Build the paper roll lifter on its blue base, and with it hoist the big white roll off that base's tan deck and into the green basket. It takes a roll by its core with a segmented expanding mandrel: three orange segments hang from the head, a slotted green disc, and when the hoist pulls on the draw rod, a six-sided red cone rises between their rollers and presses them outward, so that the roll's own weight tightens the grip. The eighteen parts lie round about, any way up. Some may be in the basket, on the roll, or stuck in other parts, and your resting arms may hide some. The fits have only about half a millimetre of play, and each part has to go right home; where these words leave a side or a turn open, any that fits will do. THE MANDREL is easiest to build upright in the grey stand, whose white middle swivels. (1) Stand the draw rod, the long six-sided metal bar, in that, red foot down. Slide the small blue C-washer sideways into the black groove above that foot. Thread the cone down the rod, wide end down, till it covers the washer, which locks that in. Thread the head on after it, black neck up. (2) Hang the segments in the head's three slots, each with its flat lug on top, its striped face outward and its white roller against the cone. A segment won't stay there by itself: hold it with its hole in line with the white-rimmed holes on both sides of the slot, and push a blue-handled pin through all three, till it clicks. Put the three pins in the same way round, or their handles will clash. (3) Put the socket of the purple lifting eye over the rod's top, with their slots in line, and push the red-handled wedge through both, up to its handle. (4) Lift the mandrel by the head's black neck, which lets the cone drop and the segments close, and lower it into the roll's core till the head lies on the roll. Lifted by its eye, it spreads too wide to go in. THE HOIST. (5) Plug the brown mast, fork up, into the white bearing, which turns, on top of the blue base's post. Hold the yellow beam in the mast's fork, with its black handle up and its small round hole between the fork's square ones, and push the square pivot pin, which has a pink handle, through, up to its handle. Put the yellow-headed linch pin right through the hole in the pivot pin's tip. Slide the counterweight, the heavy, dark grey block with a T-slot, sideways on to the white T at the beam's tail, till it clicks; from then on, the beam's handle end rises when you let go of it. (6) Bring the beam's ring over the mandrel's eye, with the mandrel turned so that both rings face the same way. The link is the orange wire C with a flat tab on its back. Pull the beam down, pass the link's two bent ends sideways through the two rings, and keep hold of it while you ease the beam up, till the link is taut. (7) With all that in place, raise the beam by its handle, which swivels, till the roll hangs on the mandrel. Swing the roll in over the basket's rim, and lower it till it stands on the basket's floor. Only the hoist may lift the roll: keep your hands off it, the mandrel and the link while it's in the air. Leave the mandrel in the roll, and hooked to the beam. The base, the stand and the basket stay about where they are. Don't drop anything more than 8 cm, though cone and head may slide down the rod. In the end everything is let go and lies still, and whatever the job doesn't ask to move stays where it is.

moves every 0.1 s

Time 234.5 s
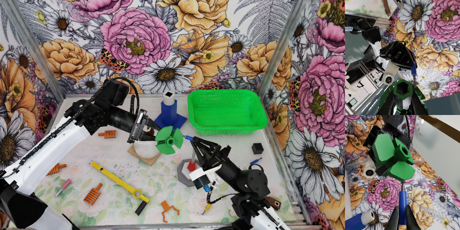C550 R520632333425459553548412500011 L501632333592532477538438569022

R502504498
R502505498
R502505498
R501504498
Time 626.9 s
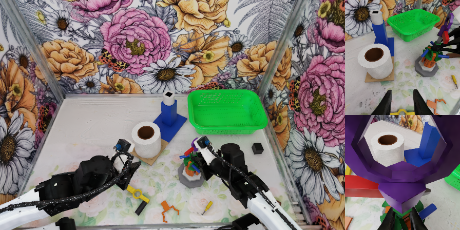C550 R527681346440549563573501568022 L475662330553547570580499440030

L497511496
L497511496
L497511496
L498509497
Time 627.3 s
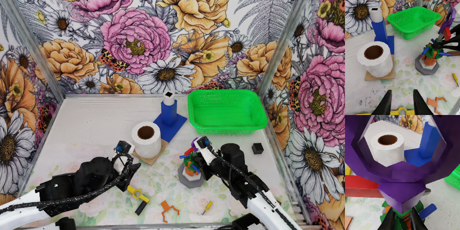C550 R527681346440550563573501568022 L475665330553548570580499440030

L499504498
hold
hold
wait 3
R501495498499500500490
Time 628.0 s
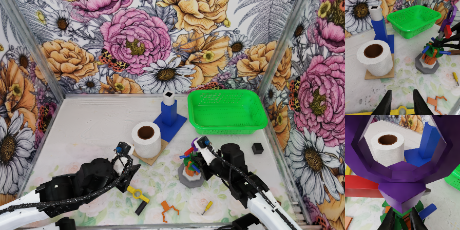C550 R527681346440550563573501568021 L474665329553549570580499440030

R502488497497500499490
R502483497
R502480498
R500477500
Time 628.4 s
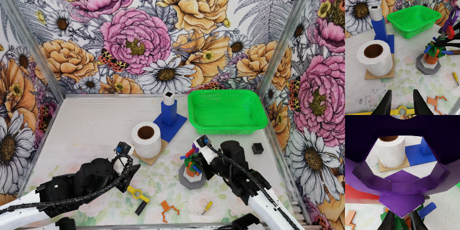C550 R528680345442555560572501569022 L474665329553549570580499440030

R499474501502501503490
R498470502503501504490
R497465504504501505490
R496461506506501506490
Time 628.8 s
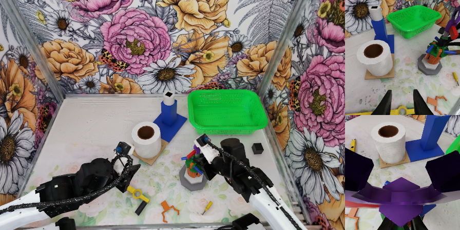C550 R529679343444560557573502569022 L474665329553549570580499440030

R495457508508501507490
R494452509509501508490
R493447510511501509490
R491441514513501510490
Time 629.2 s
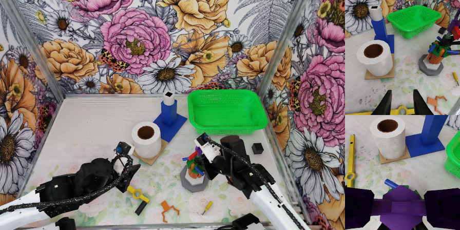C550 R530678342447565554573503568022 L474665329553549570580499440030

R489434517516501512490
R485430522518501513490
R484431523520500514490
R482428526521501515490
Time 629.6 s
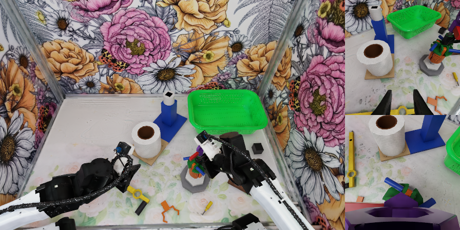C550 R531676341450570551574504567022 L474665329553549570580499440030

R482429526522500515490
R482430526523500516490
R482430526524500517490
R482431526525500517490
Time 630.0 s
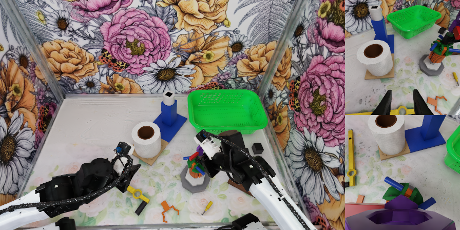C550 R531676341451572550574504567022 L474665329553549570580499440030

R482432526525500517490
R482433526525500517490
R482435526524500517490
R478433531524500516490
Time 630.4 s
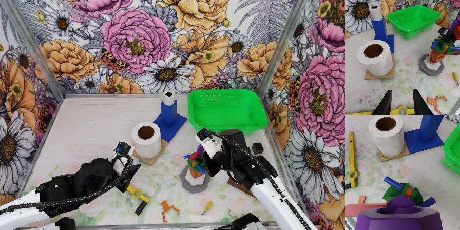C550 R531673341451571551575505566022 L474665329553549570580499440030

R478437531524499515490
R478437531524498515490
R475432534525498516490
R475432534525498516490
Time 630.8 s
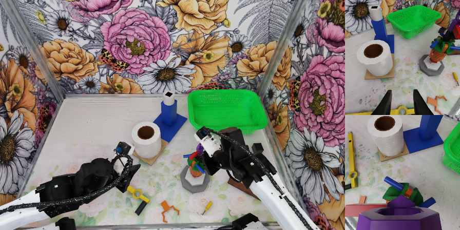C550 R531673342452573549576506565022 L474665329553549570580499440030

R476433533526498516490
R477434531527497516490
R478434531528497516490
R478434531528497516490
R478434531528497516490
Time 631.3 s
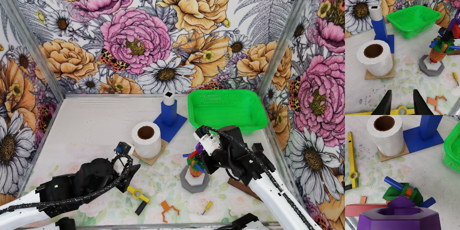C550 R530673342453573549576506564022 L474665329553549570580499440030

R478435531528497516490
R478436532528497516490
R479438533528497516490
R474433539528497515490
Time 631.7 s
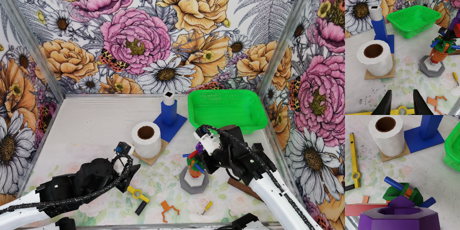C550 R530671341452573548576508564022 L474665329553549570580499440030

R474434540529497514490
R475437539528498514490
R480466537520500507490
R489511536503505495490
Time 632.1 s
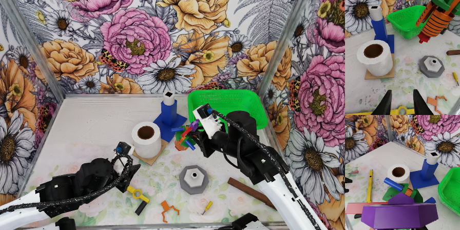C550 R521642347434544561570505571022 L474665329553549570580499440030

R488529542495507489490
R484526547496508488490
R484524547497509488490
R492526539498510488490
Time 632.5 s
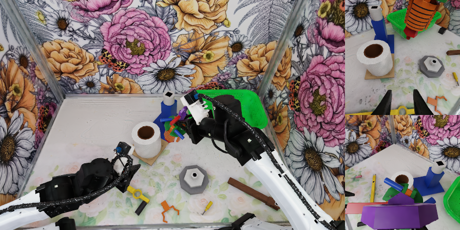C550 R511636355431545557567508574022 L474665329553549570580499440030

R492528541499511488490
R489531543498511487490
R490535543497511486490
R486536544498511487490
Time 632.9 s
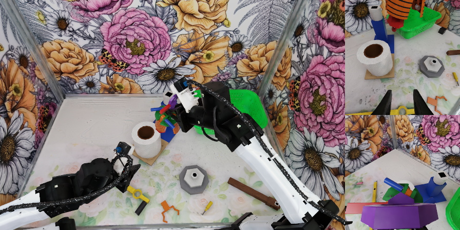C550 R503630360431544557566508574022 L474665329553549570580499440030

R484538543498511487490
R486538540498511487490
R482538542499511487490
R480539543499511487490
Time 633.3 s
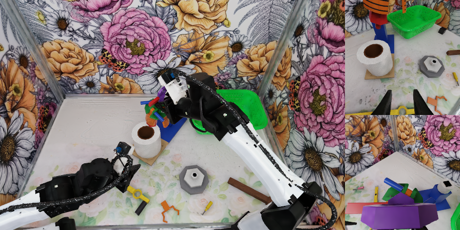C550 R494626365430543557566509575022 L474665329553549570580499440030

R477539543500511487490
R477542543500510487490
R480544541501511488490
R481542541502511489490
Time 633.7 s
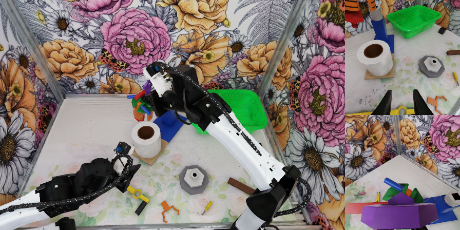C550 R483625369428543555564509576022 L474665329553549570580499440030

R484541539503511490490
R485539538504511491490
R488540537504511491490
R489539537505511492490
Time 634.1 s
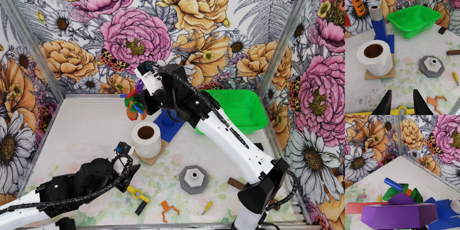C550 R477625371428543554563509577022 L474665329553549570580499440030

R493547535504511491490
R497556533503511490490
R500560532503512489490
R502565532502512488490
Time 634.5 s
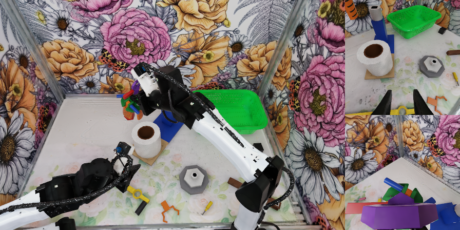C550 R474628372427542554563510577022 L474665329553549570580499440030

R505563530502512488490
R506559529503511489490
R507556528503511489490
R509553527503511489490
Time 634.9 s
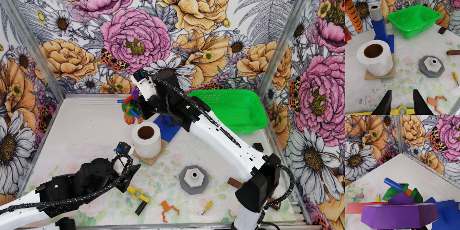C550 R473634373428544554563510577022 L474665329553549570580499440030

R510551525503511489490
R510551525503511489490
R511552524502511488490
R512551523502511488490
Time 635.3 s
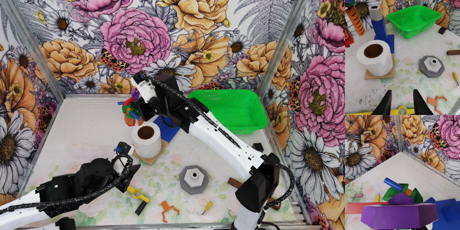C550 R472637374428545553563510577022 L474665329553549570580499440030

R512548523503511488490
R512548523503511488490
R512546523503511489490
R512545523503511489490
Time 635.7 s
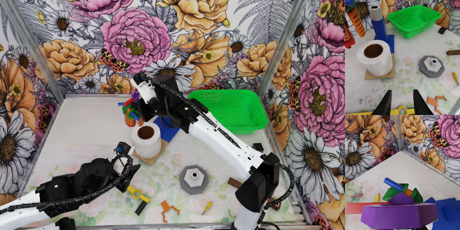C550 R472638374429546553563510577022 L474665329553549570580499440030

R512545523503511489490
R512541521503510489490
R511534519503509491490
R509527516502508492490
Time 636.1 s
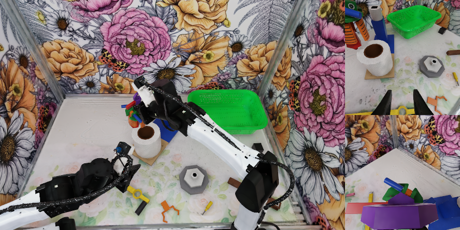C550 R474644376433548557567506574022 L474665329553549570580499440030

R507521512501506494490
R505516509501505495490
R504511505500503497490
R502506502
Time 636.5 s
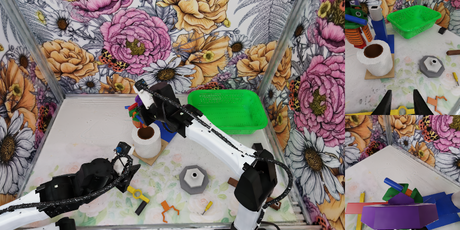C550 R475648379438550561571501571022 L474665329553549570580499440030

R501502500
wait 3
R505504499496500497490
R510508499494501495490
R510511496491501493490
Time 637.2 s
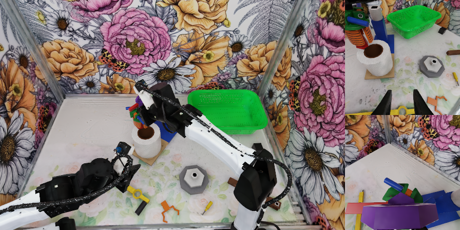C550 R476650379440552560571501570022 L474665329553549570580499440030

R511510495490500491490
R509506493490500492490
R509504492490500492490
R508503491490500492490
